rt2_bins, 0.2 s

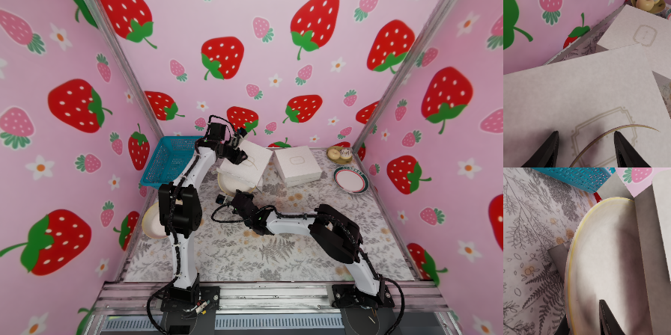R 379 152 90, 86 34 -39, 50 -39 77, 22. L 536 130 188, 49 -56 -67, -74 -67 2, 54. Camera -51 89 798, 64 -1 -77, -1 -100 0

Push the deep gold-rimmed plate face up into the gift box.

0 128 130 129 124 133 129 202 128 129 124 132 132 127 108
